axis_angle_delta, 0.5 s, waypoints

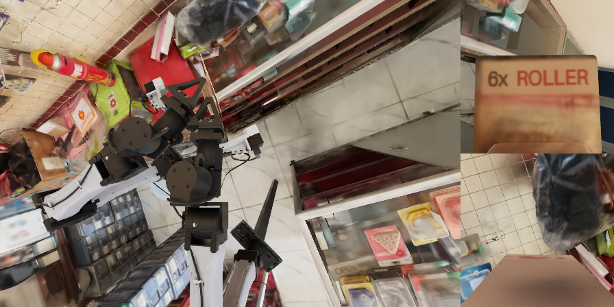R 336 136 280, 66 67 -34, -39 -8 -92, 65. L 351 190 270, 90 9 -43, 43 4 90, 64. Camera 403 -31 669, -28 17 -95, 63 -71 -31

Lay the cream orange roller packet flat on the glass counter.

right gripper: 5.9
left position: 0.0 0.0 0.0; rotation: -0.61 0.79 0.00 0.5; gripper: 8.6
